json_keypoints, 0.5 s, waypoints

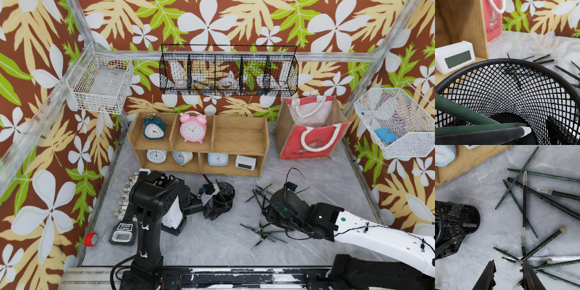R 197 -95 109, 48 30 -82, -20 -88 -43, 30. L 282 66 46, 34 -92 -19, -94 -35 1, 83. Camera -124 97 872, 64 -1 -77, 0 -100 1
{"right": {"points": [139.2, -130.5, 208.1, 202.3, -72.6, 120.2, 192.3, -117.0, 98.4]}, "left": {"points": [240.9, 176.2, 69.4, 233.5, 47.7, 47.1, 330.3, 83.9, 45.8]}}

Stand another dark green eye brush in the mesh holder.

{"right": {"points": [144.7, -167.1, 201.2, 194.8, -133.6, 94.4, 155.6, -161.8, 79.2]}, "left": {"points": [240.9, 176.2, 69.4, 236.1, 48.7, 47.1, 327.5, 82.8, 45.9]}}
